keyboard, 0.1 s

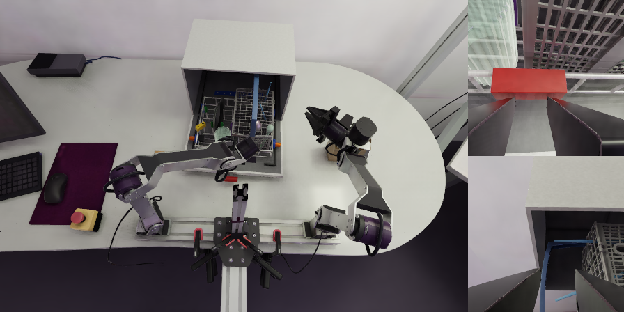R 258 647 525, -61 5 79, 4 100 -4, 27. L 4 798 443, 7 82 57, 100 -2 -9, 28. Camera 920, 1 88 48, 100 -1 0

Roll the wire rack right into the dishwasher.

L> d1 w14 i1
